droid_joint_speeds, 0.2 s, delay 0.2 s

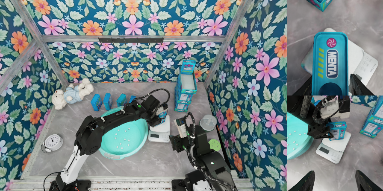R joints 19 31 39 -48 -3 -2, 202 -227 206, 71 29 -64, 38 -92 0, 69. L joints -50 131 112 -39 6 9, 351 -146 97, 25 -47 -85, -88 -47 1, 54. Camera -112 -61 905, 63 -1 -78, -1 -100 0

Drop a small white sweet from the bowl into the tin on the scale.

[0.02, 0.00, 0.00, -0.01, 0.02, 0.00, 0.25, 0.00, -0.33, -0.29, 0.01, -0.08, -0.11, 0.41]
